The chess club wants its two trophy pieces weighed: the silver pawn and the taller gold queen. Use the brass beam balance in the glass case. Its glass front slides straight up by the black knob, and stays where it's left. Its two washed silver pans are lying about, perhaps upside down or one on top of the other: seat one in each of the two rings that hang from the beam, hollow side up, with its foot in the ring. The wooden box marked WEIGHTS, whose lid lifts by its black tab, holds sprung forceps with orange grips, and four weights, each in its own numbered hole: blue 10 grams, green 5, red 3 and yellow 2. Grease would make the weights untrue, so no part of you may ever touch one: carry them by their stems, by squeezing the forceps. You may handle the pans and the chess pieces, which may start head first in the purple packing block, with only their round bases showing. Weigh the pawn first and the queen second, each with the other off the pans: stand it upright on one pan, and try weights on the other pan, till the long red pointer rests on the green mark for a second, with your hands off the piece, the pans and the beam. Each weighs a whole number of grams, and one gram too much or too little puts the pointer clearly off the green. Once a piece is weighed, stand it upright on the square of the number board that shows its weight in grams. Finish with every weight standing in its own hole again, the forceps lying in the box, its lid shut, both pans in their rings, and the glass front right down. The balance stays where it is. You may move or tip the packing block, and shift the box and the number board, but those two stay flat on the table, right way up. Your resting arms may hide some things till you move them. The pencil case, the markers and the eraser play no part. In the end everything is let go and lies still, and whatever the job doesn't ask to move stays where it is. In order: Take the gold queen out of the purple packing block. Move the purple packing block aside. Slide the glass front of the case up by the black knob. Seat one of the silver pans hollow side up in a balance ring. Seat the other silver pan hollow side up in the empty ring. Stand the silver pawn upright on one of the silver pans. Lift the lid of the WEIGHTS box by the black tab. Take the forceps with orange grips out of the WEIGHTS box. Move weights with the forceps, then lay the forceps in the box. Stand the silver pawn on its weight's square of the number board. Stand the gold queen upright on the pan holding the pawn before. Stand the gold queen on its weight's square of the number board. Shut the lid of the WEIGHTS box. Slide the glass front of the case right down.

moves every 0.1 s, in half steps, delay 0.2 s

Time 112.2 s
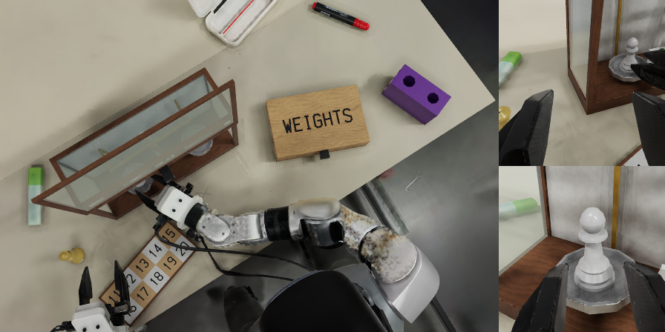C579 R455723285416514552552498585031e538705269 L441706251480522596598499521045e478690170

R552488481488506497506
R555492492484510495500
R564494508482516491500
R570496514480518490500
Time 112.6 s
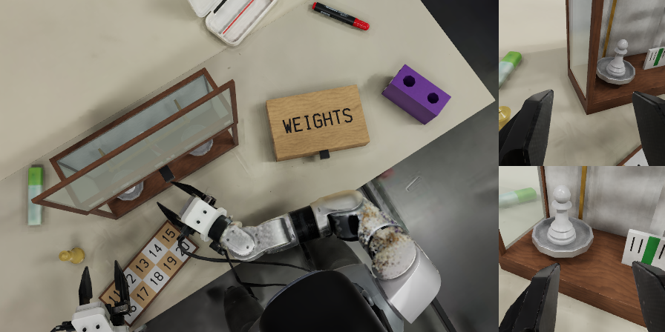C579 R465721281418519554555500584041e548707272 L441706251480522596598499521045e478690170

R569492523481520493500
R571492529482522491500
R574492536484522492500
R571492541485522493500e550500499
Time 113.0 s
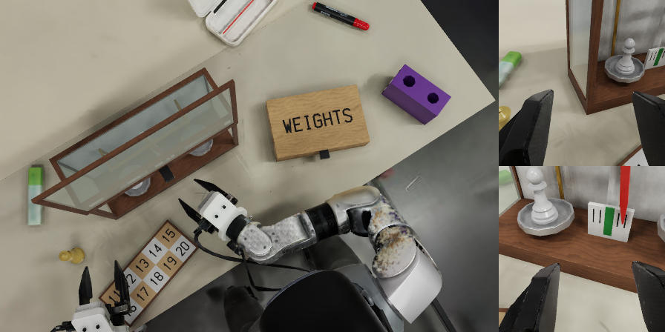C579 R478721286427531560564503577041e556707274 L441706251480522596598499521045e478690170

R568492546486522496500e549498498
R566490552489522495500
R568488558491522496500
R567492555491522496500
